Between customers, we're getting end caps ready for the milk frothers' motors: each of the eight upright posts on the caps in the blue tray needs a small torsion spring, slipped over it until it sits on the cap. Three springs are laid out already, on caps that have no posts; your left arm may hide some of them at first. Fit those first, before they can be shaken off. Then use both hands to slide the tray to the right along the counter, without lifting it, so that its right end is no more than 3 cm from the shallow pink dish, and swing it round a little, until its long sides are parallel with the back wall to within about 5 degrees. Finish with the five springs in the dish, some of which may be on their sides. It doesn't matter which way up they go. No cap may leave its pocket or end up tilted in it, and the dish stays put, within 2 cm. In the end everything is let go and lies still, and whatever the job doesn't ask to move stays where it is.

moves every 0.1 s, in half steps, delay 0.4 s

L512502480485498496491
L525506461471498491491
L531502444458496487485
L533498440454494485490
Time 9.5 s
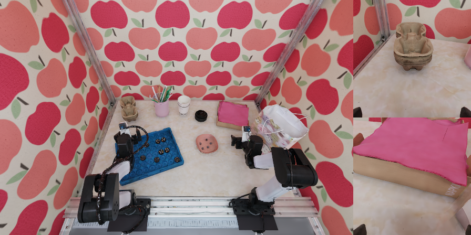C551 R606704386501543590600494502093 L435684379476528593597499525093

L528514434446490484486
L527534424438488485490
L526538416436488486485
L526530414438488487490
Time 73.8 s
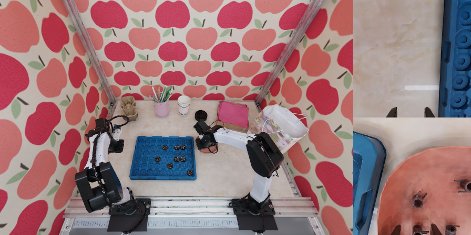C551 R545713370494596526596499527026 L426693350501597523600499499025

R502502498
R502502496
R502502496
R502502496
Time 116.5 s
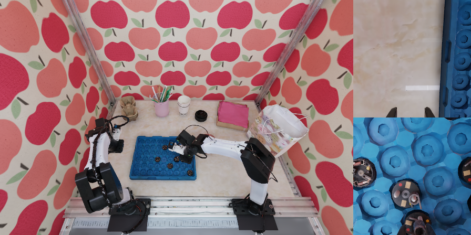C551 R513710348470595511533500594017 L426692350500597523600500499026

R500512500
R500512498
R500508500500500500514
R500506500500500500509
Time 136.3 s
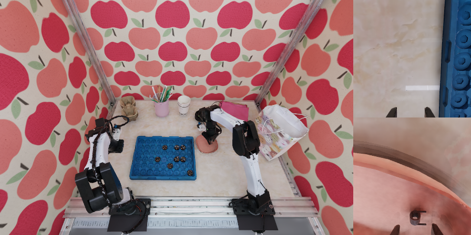C551 R561714376516597479579500561028 L426692350500597523600500499026

R506512497
R505512495
R505512495
R505510495498500500482
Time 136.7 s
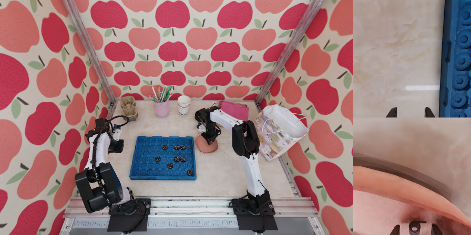C551 R561716377515597480579500562028 L426692350500597523600500499026

R504506500500500500482
R502506498500500500491
R500506496498500500495
R500506496498500500495
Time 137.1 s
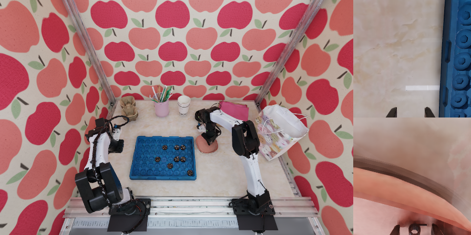C551 R561717377516597480579500562024 L426692350500597523600500499026

R500506496498500500495
R500496496500500500505
R500486496
R500450496
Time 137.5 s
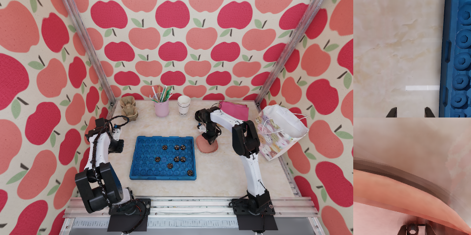C551 R562717377516597480579499562016 L426692350500597523600500499026

R500412496
R487408492515506506500
R472416487530510513500
R454436469542516515500
R428444474555520520500
R410448485563522525500
R403450494566524528500
R407450501568528528500
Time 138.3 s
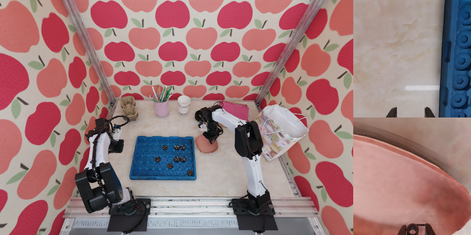C551 R562711372515597483580497559016 L426692350500597523600500499026

R410448505568530528500
R408446507570532530500
R408446505570532532500
R408444505571532534500
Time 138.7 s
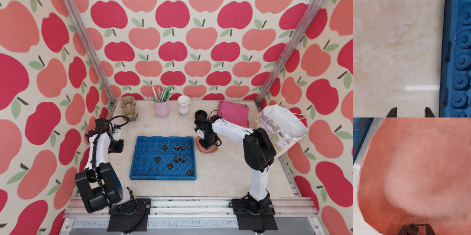C551 R552709363509600501583492555016 L426692350500597523600500499026

R408442505571534536500
R406438507571534538500
R406436507571534540500
R408436505571534540500
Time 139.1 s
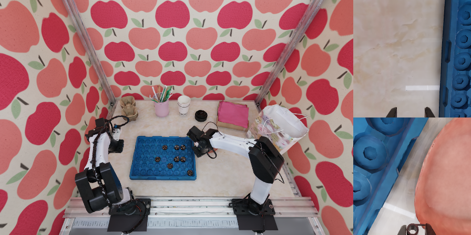C551 R541710357504597525587484546016 L426692350500597523600500499026

R407440501570534542500
R411448499567536540500
R417458494567536538500
R423460493563534537500
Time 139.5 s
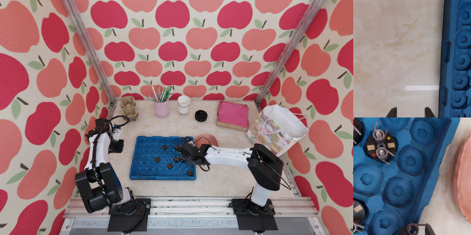C551 R530709351500587550591480535016 L426692350500597523600500499026

R425450497561530539500
R428438505555528542500
R436434508555526542500
R446436507551526540500
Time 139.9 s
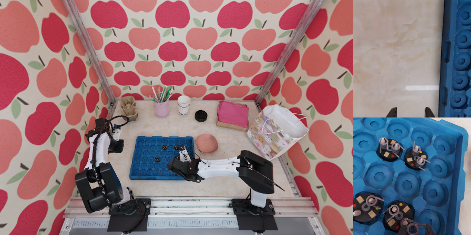C551 R519710345498571571595480523016 L426692350500597523600500499026

R454442504549522536500
R462442505540518531500
R470448506529514527500
R475454507523510523500
